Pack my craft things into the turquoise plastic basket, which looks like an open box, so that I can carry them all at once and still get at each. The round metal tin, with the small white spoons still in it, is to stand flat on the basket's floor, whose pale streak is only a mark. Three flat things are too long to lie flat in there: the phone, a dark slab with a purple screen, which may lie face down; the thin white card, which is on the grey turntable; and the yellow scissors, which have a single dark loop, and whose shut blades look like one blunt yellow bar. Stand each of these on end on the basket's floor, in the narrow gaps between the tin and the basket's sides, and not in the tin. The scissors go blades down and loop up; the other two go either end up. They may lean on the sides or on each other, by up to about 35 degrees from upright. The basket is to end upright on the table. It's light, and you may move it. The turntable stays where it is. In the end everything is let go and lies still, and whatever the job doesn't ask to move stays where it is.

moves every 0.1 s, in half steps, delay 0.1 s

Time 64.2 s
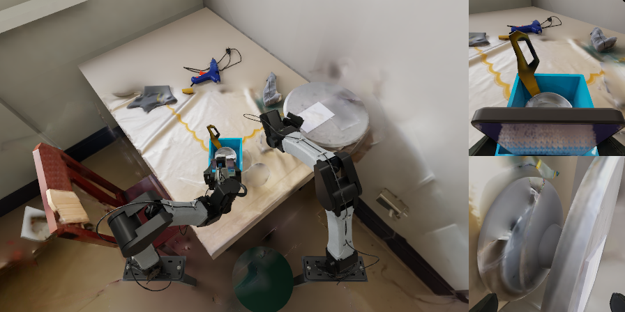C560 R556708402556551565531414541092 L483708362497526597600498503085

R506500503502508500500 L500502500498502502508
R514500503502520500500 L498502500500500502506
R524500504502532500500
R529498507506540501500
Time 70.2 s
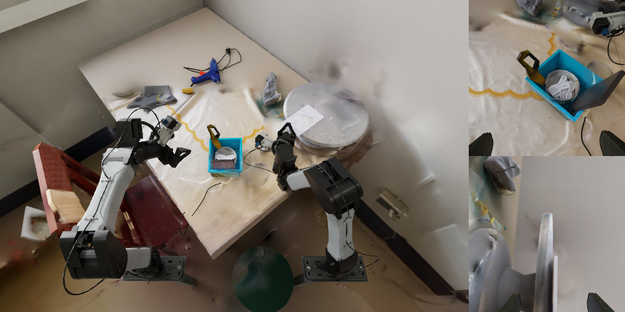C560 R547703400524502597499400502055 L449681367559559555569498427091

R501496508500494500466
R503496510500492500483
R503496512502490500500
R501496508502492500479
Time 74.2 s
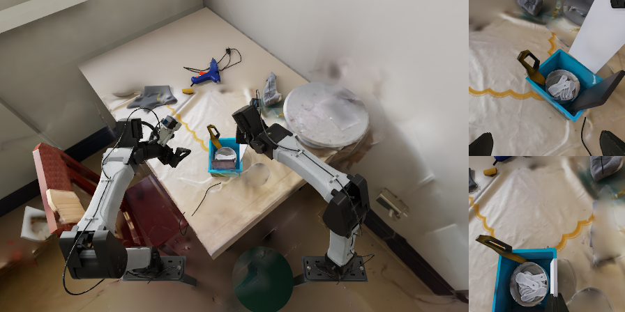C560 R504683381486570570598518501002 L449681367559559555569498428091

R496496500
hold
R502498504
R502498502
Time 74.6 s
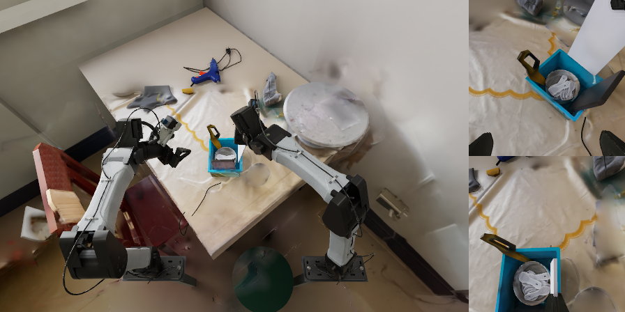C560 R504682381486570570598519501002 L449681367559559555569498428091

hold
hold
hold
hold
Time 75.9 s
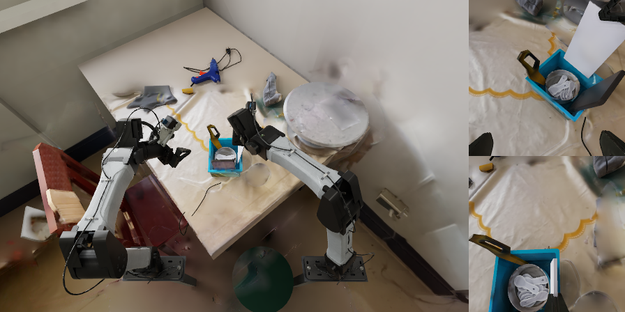C560 R502691384489572569599515500002 L449681367559559555569498428091

R489592511485496486499
R491576509487496489499
R493564505489496491499
R493550505493496493499
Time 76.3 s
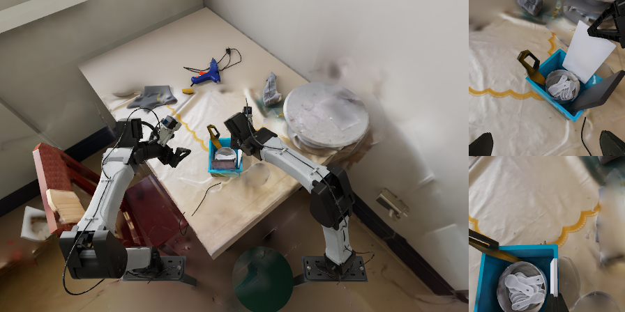C560 R501699385492575566599511500002 L449681367559559555569498428091

R493544505493496493499
R496544502493496493499
R498544502491496493499
R498542502493496493499
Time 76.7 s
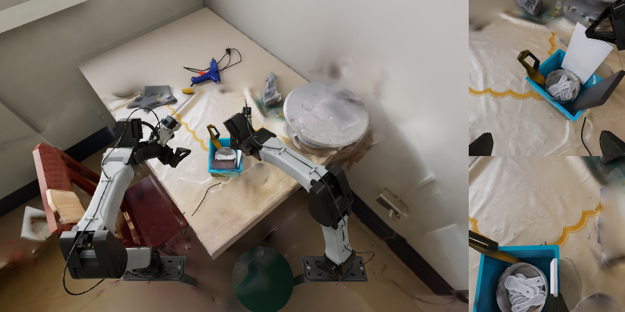C560 R500699385491574566599512500002 L449681367559559555569498428091

R498542502493496493499
R498542500491496493499
R498540500493496493499
R500526500494498495499
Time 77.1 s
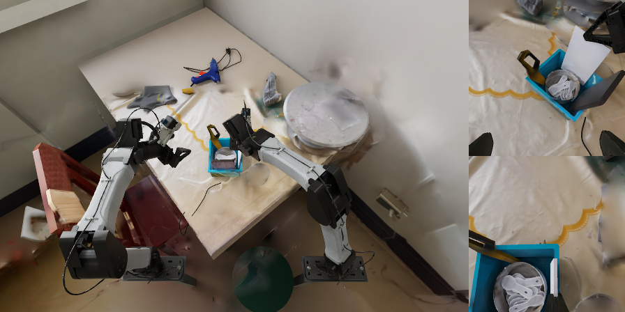C560 R500703385492576564600509501002 L449681367559559555569498428091

R502510498
R502504498
R502504498
R502504498
R502504498
R502504498
R502504498
R502504498
R502504498
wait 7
R500504500498500500525
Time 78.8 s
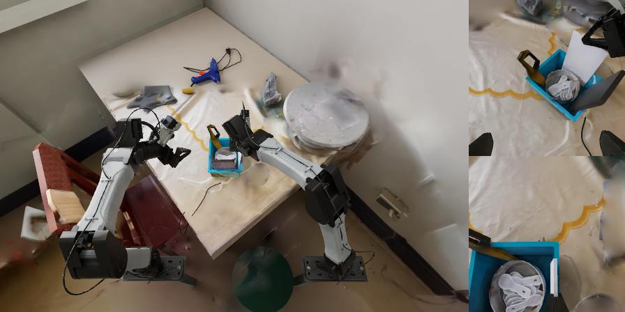C560 R500703385492576564600509501002 L449681367559559555569498428091

R500504500498500500525
R496498504502500502516
R495488506506500503500
R497476508508500505500
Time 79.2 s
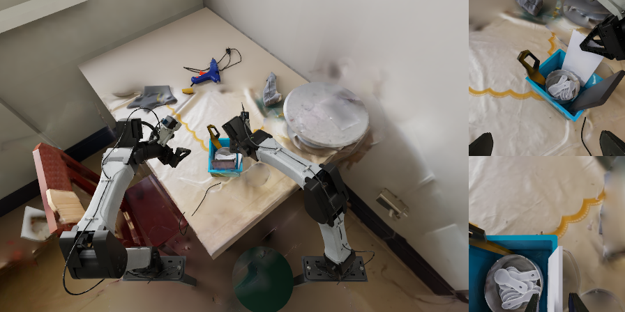C560 R500706384493578562600508502025 L449681367559559555569498428091

R499470506508500505500
R502448502511500509500
R500424502515500512500
R511402489521488514500
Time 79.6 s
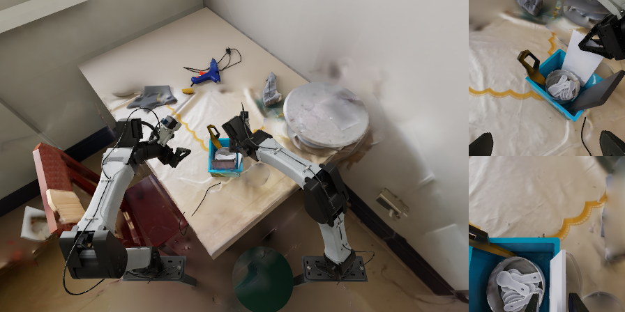C560 R500705385492578562600508502025 L449681367559559555569498428091

R520380478525474515500
R538374458527448511500
R554382447527428507500
R573406433526416499500
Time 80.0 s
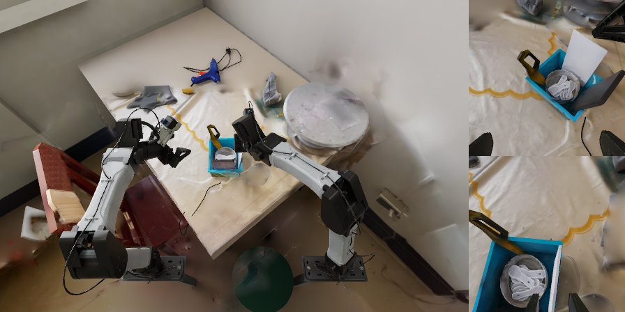C560 R505692380475570567597514522025 L449681367559559555569498428091

R574424425526408497500
R579442417526406497500
R583450414528404499500
R573456419526412501500
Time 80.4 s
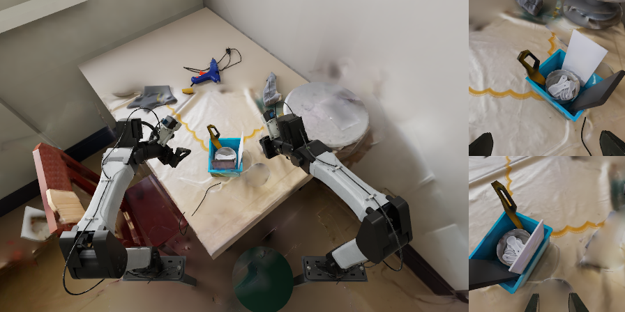C560 R524686370452565558581509557025 L449681367559559555569498428091

R556460423526420503500
R528462441524434504500
R513466453521450506500
R497466468519466506500
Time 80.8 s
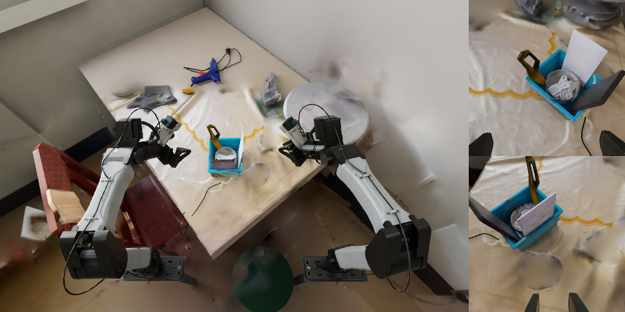C560 R535685362437563545561505579025 L449681367559559555569498428091

R492468477516478506500
R492470481512486505500
R495474485508492505500
R499474488506496505500
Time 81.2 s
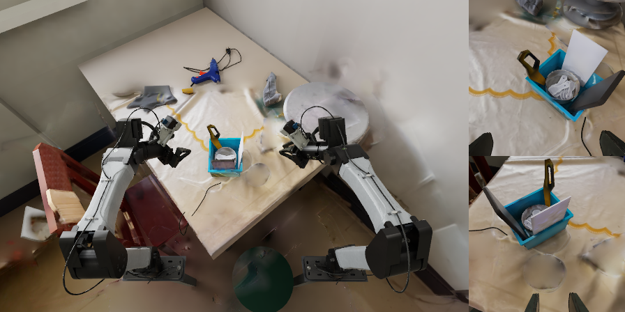C560 R534684361433561542554502584025 L449681367559559555569498428091

R499474490506498505500
R499478492506498505500
R500486496
R500494500
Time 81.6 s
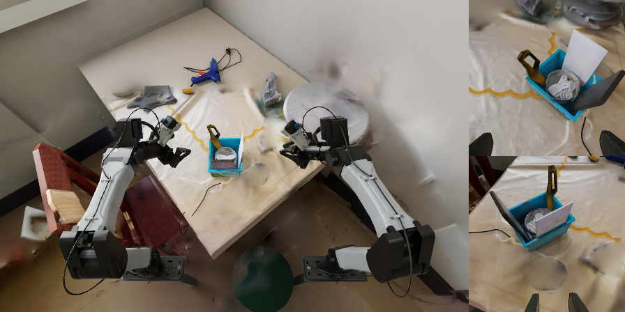C560 R534680359431558543553501585025 L449681367559559555569498428091

hold
hold
hold
hold
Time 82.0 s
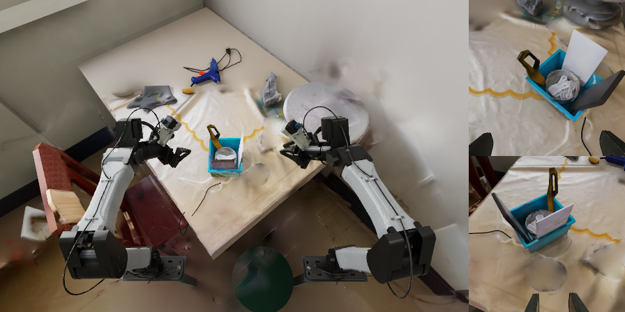C560 R534680359431558542553501585025 L449681367559559555569498428091

hold
hold
hold
hold
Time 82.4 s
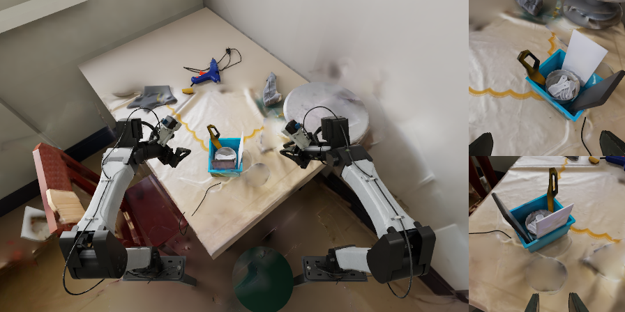C560 R534680359431558542553501585025 L449681367559559555569498428091

hold
hold
hold
hold
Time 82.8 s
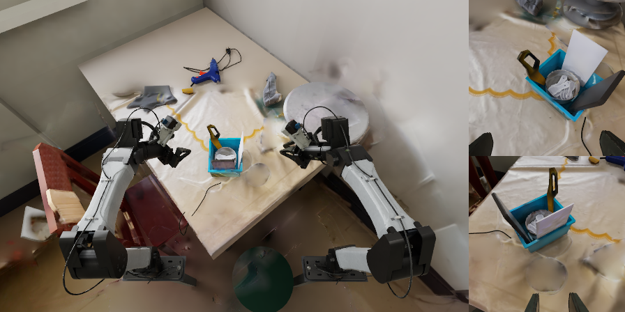C560 R534680359431558542553501585025 L449681367559559555569498428091

hold
hold
hold
hold
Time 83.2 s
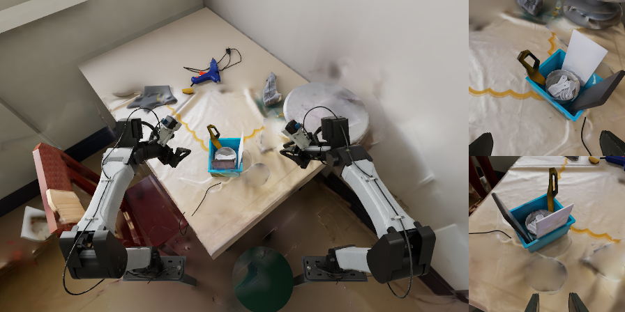C560 R534680359431558542553501585025 L449681367559559555569498428091

done
